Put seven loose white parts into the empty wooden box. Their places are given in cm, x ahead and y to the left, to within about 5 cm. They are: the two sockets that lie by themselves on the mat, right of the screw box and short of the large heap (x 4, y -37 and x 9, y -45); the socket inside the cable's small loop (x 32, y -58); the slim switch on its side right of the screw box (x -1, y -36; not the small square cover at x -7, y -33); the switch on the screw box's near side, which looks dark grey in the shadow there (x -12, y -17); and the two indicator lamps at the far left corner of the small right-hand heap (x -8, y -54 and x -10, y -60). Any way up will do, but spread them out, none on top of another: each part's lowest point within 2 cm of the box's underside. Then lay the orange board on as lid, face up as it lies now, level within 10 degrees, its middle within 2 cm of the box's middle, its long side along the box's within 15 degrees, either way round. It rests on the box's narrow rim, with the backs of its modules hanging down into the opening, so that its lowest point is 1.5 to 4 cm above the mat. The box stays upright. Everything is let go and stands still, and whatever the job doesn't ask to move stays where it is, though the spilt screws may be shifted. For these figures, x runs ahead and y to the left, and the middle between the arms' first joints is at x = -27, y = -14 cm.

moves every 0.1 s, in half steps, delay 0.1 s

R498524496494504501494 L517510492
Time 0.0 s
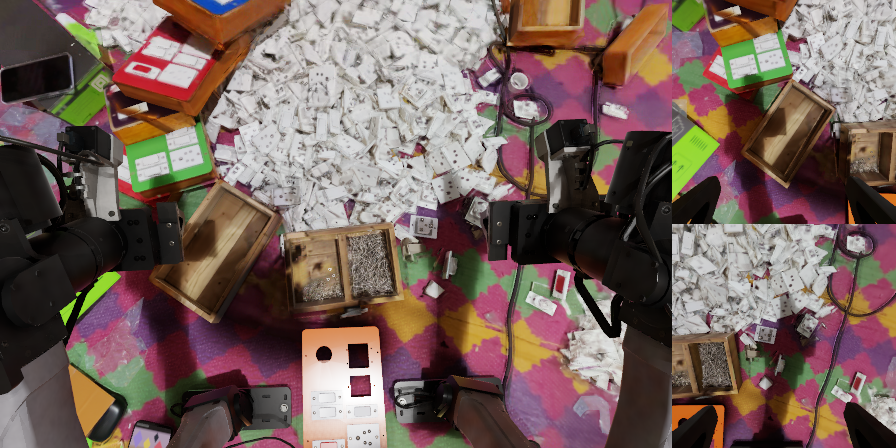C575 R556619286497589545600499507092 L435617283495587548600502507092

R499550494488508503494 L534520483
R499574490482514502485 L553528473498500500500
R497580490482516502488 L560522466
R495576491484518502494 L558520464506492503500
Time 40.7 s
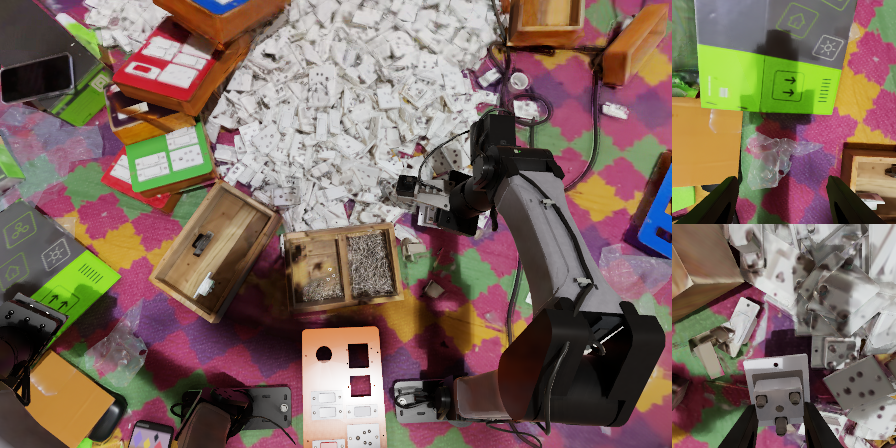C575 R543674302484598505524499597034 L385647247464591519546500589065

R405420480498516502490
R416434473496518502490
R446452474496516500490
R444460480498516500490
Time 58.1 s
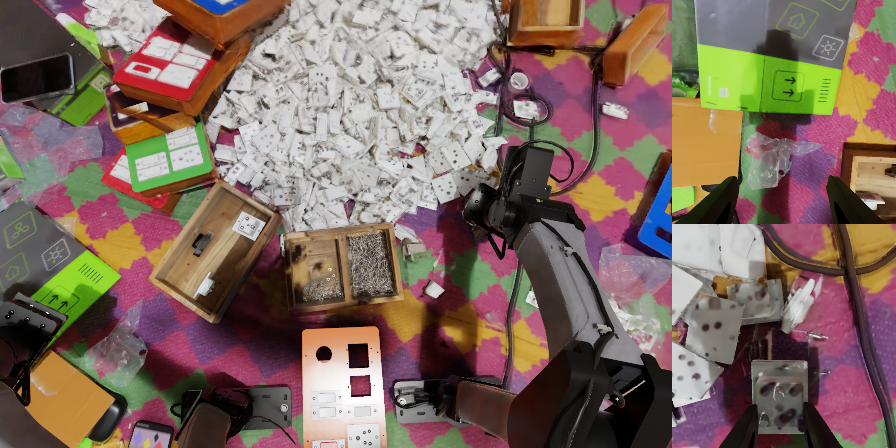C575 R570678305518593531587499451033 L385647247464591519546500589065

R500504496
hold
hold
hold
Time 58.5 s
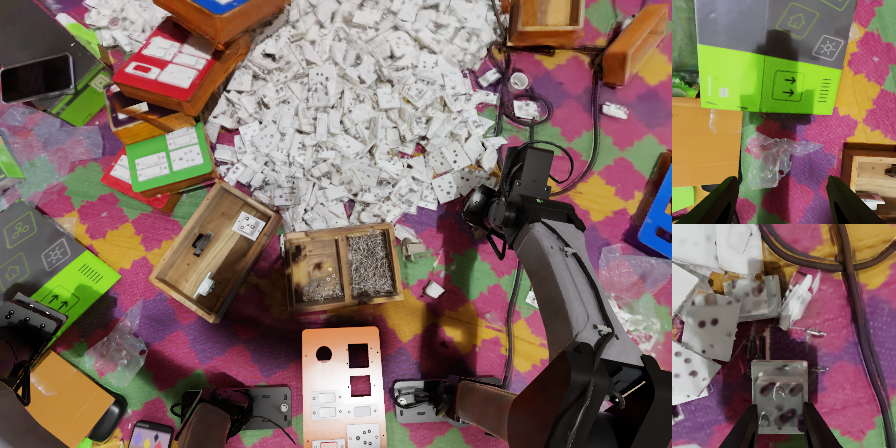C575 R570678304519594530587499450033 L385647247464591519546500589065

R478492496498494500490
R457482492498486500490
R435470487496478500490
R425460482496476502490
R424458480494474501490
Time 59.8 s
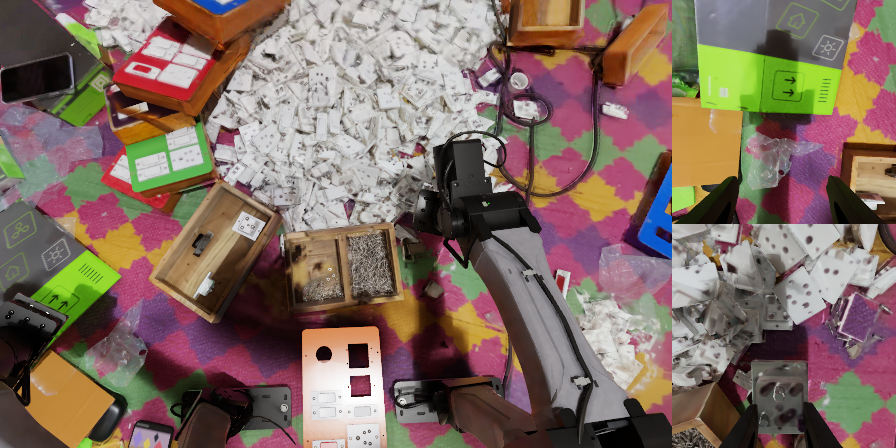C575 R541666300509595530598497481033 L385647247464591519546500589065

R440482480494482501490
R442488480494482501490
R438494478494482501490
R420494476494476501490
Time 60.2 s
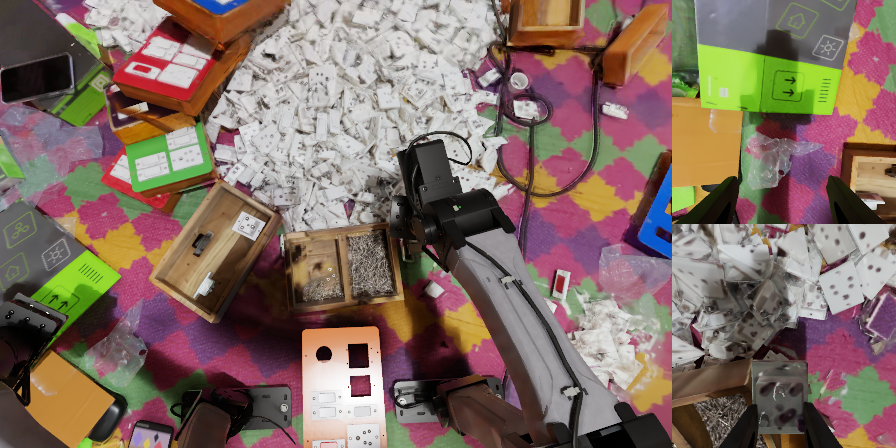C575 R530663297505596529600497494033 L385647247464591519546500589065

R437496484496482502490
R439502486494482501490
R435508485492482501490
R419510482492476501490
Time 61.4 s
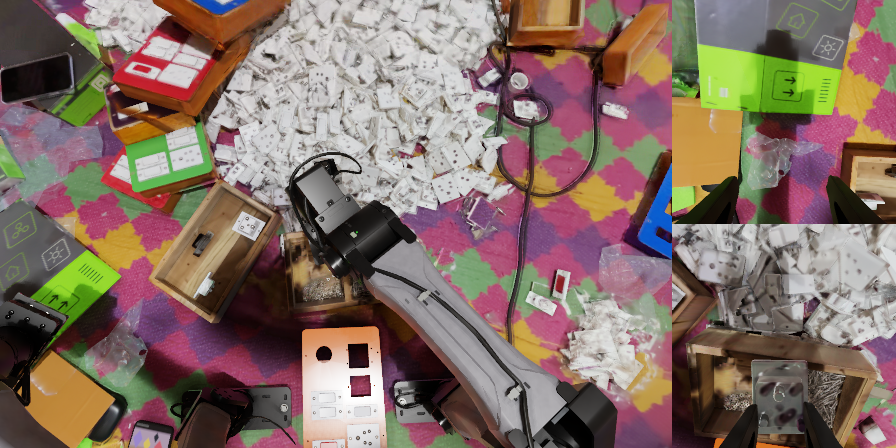C575 R497660289493596529595498530033 L385647247464591519546500589065

R430522481492478501490
R431522483492478501490
R425522486492476499490
R407520483494472501490
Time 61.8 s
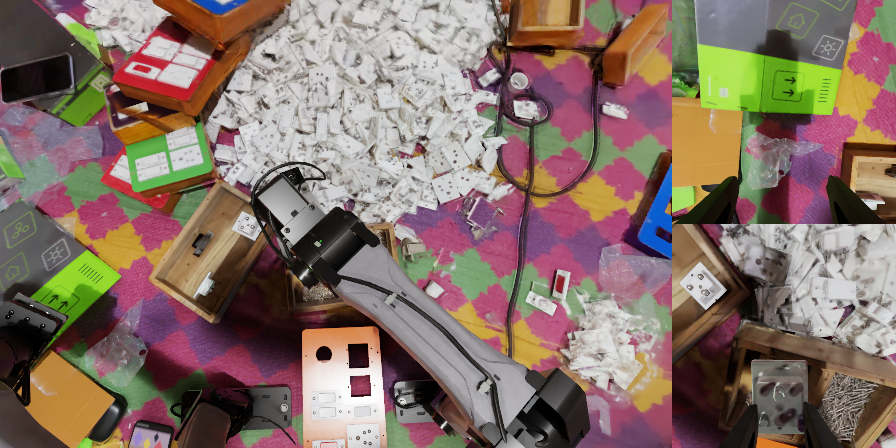C575 R486660286489596528592499540033 L385647247464591519546500589065

R427522483492474499490
R432526481492474499490
R427528485494472499490
R411530481494468497490
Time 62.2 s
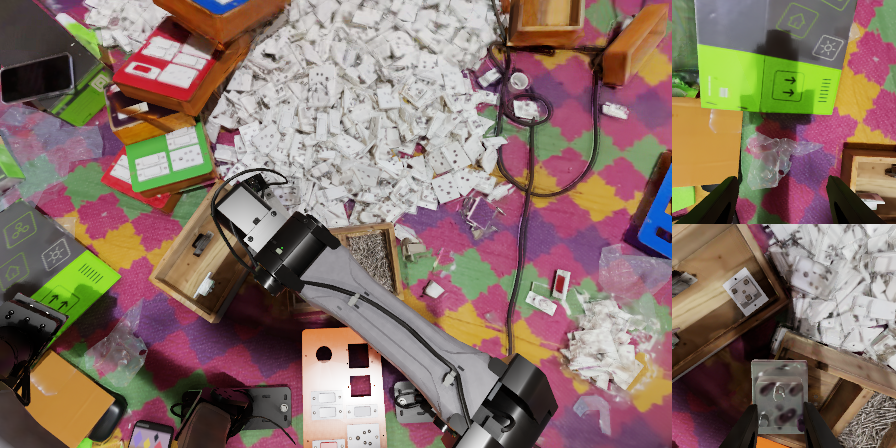C575 R474660284485595527587500549033 L385647247464591519546500589065

R428532481494472497490
R428534481496470498490
R427536483496470498490
R409538483498466500490
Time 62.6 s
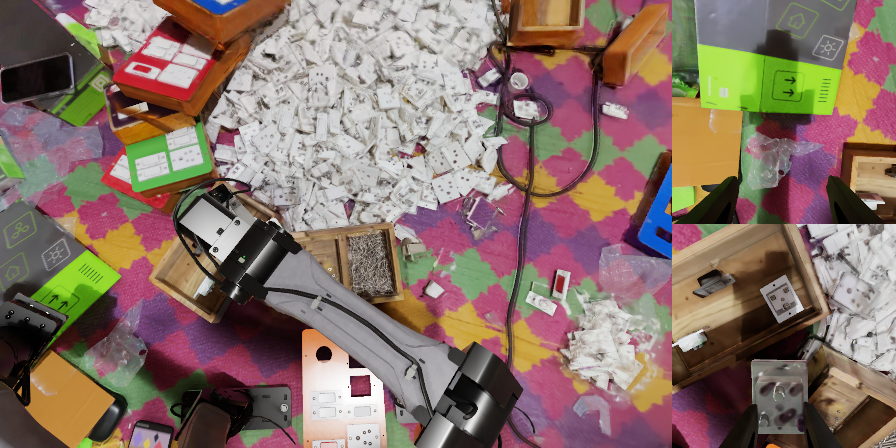C575 R463661281482595525580500560033 L385647247464591519546500589065

R425538484496472500490
R425542484498470500490
R419542488500470502490
R403544486500466504490
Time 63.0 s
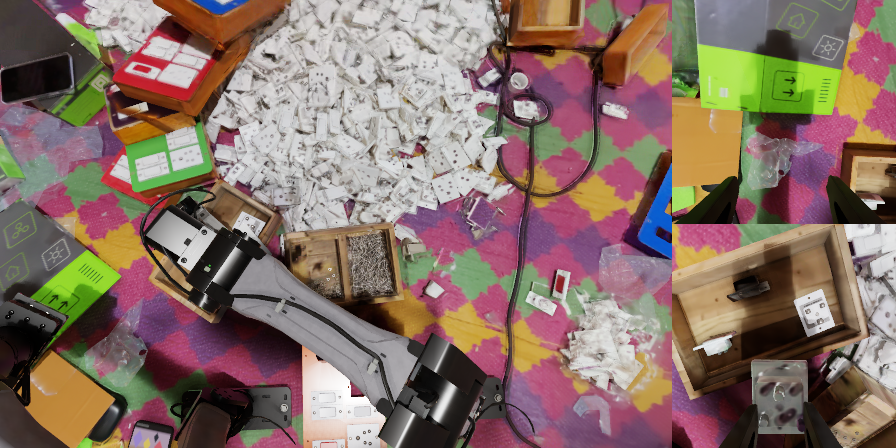C575 R452663279479595524573499569033 L385647247464591519546500589065

R419544488500470504490
R417548486500470504490
R415548487502470504490
R397550488503466506490
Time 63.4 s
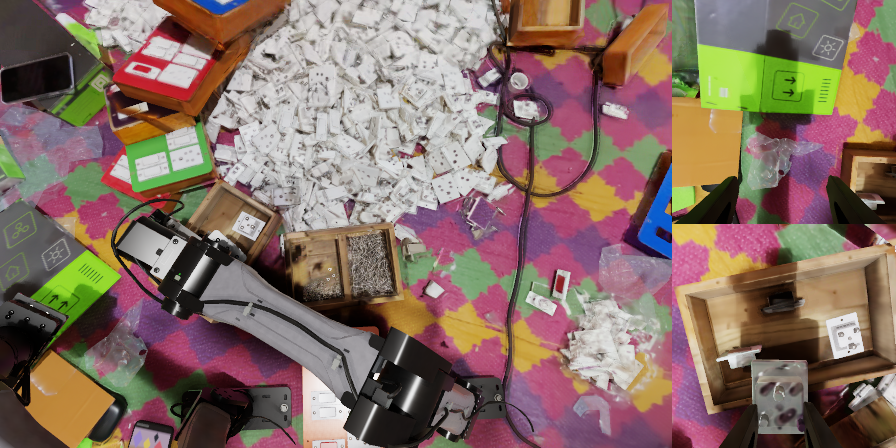C575 R442666276476594522564498577033 L385647247464591519546500589065

R419548488502472504490
R433566491500476504490
R444576496498482502490
R448572501498484504490
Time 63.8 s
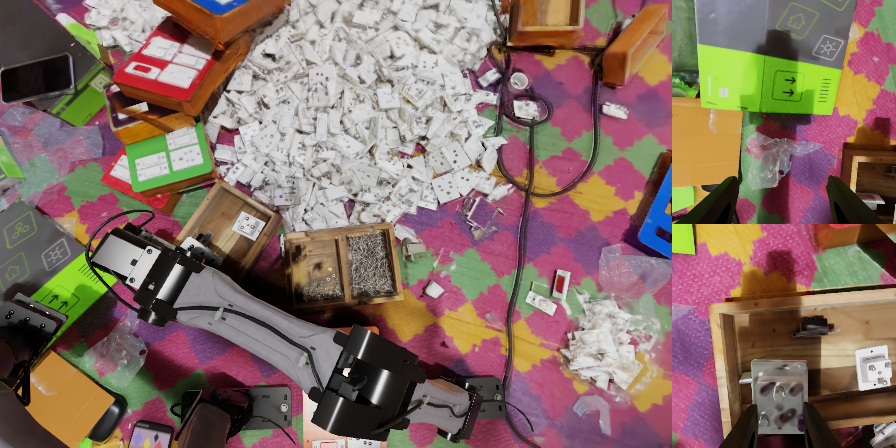C575 R432670274473594522556497583033 L385647247464591519546500589065

R452576501498486504490
R460572498498488504490
R464566498497490506490
R470568499498490504490
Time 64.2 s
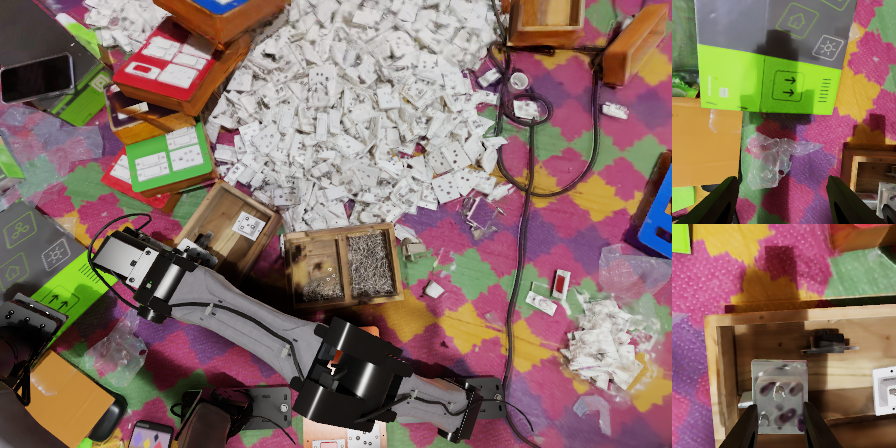C575 R428676275472594522554497584033 L385647247464591519546500589065

R474570497496492502490
R481576494496492500490
R485578492494492497490
R487578491494492495490
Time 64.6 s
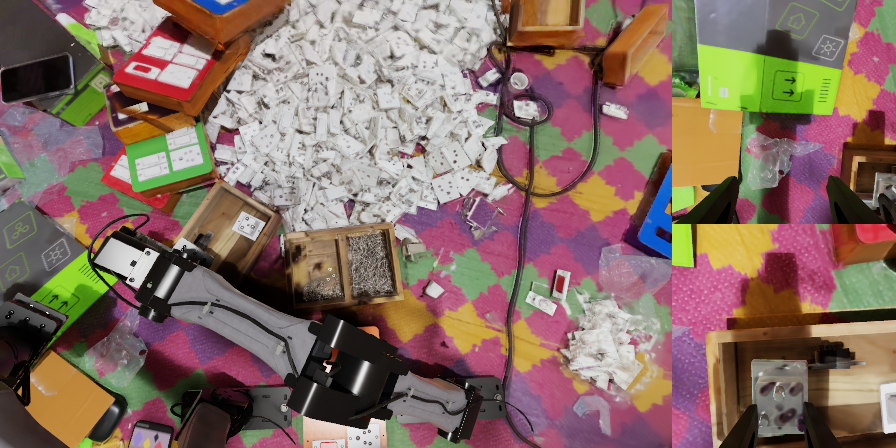C575 R425678275469592523554497584033 L385647247464591519546500589065

R487576493494492495490
R489574493494492497490
R489566493494492497490
R491558493494492497490
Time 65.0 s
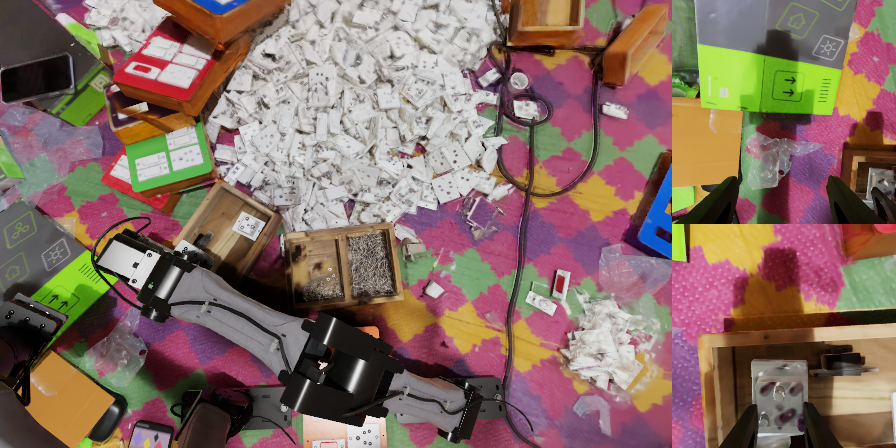C575 R425682275470593522553497585033 L385647247464591519546500589065

R493558491494492497490
R493558491494492497490
R493556491494492497490
R495558491494492495490
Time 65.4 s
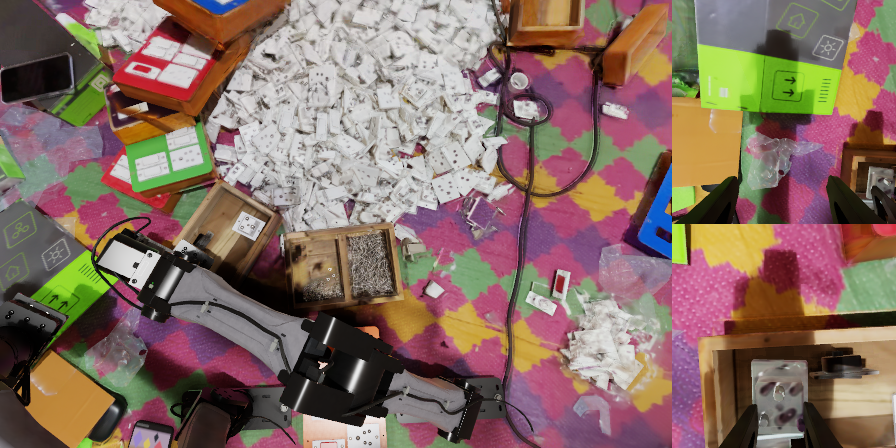C575 R424682275469592522553497585033 L385647247464591519546500589065

R497552492494492495490
R499536494496494498490
R498512496
hold
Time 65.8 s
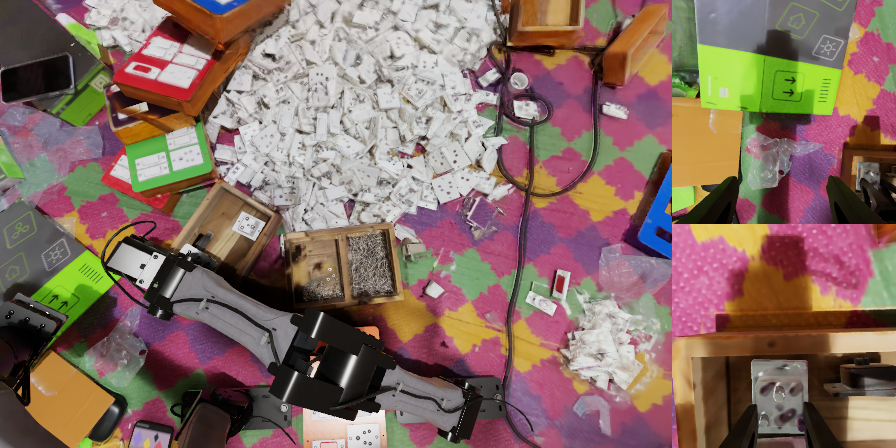C575 R424689274470593519551498586033 L385647247464591519546500589065

hold
hold
R502498498498500500514
R502498498498500500509
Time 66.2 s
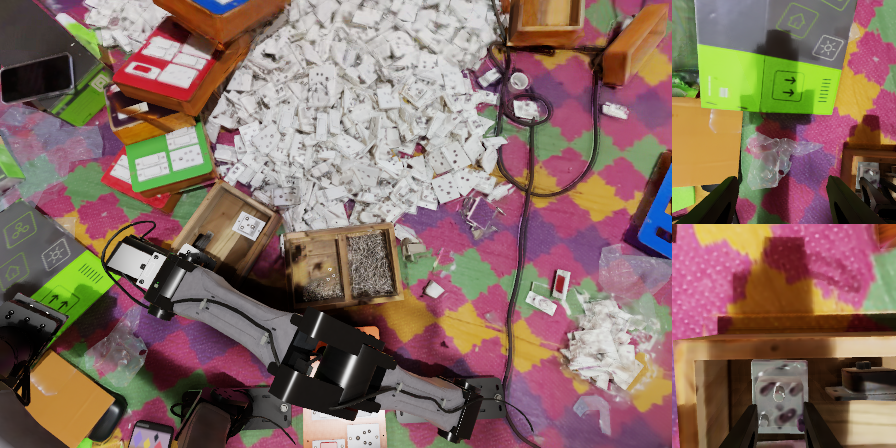C575 R423689274470593519550498587033 L385647247464591519546500589065

R502498498498502500508
R502496502
R502494504
R502494504
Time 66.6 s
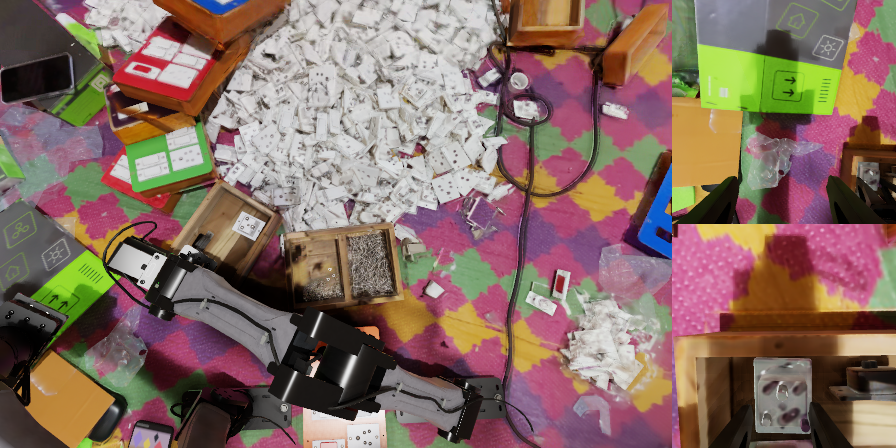C575 R424690274470594518550499587042 L385647247464591519546500589065

R502494504
R501470506
R503446508
R513400515504502502500
R520362522504504502500
R549376529504508502500
R572392539504512502500
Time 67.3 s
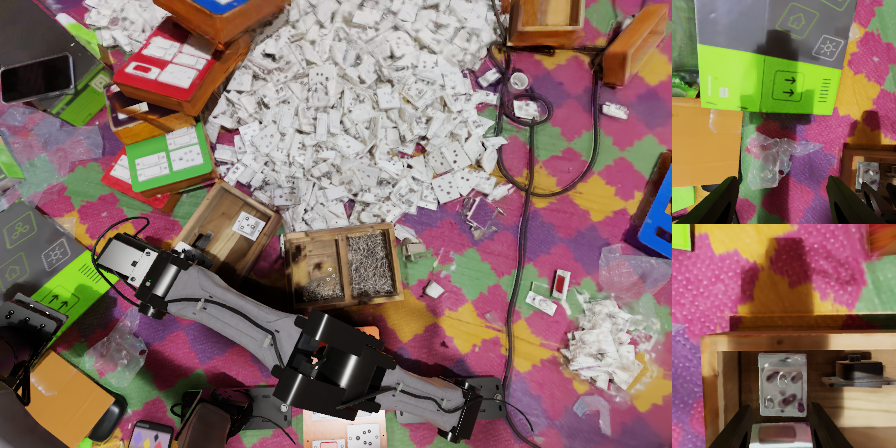C575 R423683274470594518550499587042 L385647247464591519546500589065

R598418548504516500500
R584444543504514498500
R581460538504514496500
R577464536504514498500
